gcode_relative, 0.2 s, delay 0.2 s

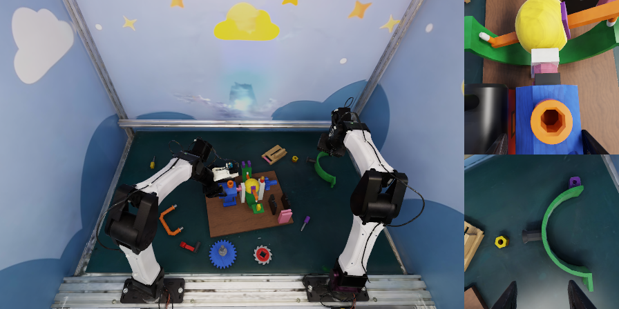R 490 -356 161, 43 -11 -90, -39 -92 -8, 47. L 335 81 118, 10 -56 -82, -99 -16 -1, 67. Camera -132 60 879, 64 -2 -77, -1 -100 2

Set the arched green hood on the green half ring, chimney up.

T1 G91 G1 X6.4 Y0.2 Z-19.1 A0.7 B0.7 C0.3 S47.9
T2 G91 G1 X-12.4 Y9.7 Z20.8 A3.1 B1.3 C1.9 S66.5
